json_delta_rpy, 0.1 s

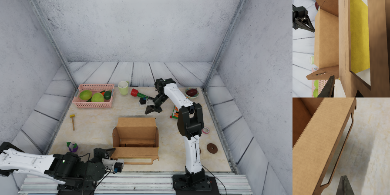R 351 -63 172, -24 62 -75, 93 36 -1, 0. L 99 102 194, 67 -49 -56, -64 0 -77, 23. Camera -145 -56 875, 66 0 -75, 0 -100 1

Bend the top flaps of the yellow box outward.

{"right": {"rotation": {"roll": 0.0, "pitch": 0.2, "yaw": 0.0}}, "left": {"position": {"x": -1.0, "y": 1.9, "z": -0.3}, "rotation": {"roll": -0.2, "pitch": 0.3, "yaw": -0.1}, "grip": 0.26}}
